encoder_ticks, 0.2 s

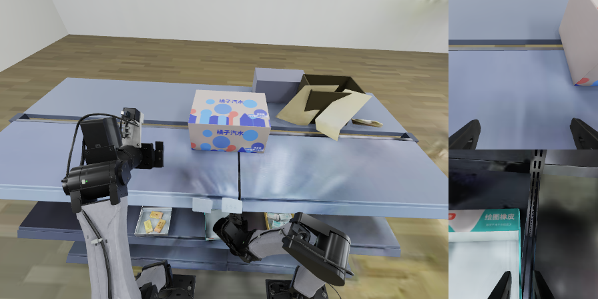R joints 61 95 30 16 43 39, 254 -1 41, 81 8 -58, 9 -100 0, 23. L joints 18 65 101 -69 15 9, 272 273 432, 84 0 -54, 0 -100 0, 92. Camera -108 47 844, 69 0 -73, 4 -100 3
2738,3128,2387,2225,2534,2490,23,2248,2790,3201,1258,2222,2154,92

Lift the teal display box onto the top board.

2739,3139,2372,2242,2513,2477,23,2248,2790,3201,1258,2222,2154,92
